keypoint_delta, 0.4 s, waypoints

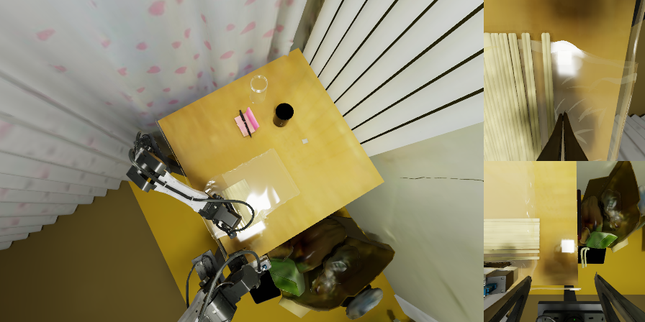R 29 853 -242, 41 88 23, 48 1 -88, 87. L -77 989 -82, 11 97 -22, -87 -1 -49, 0. Camera 1004, 0 99 16, 100 0 0

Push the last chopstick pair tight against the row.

R500500500498499504503500497 L520500504502500499502500499
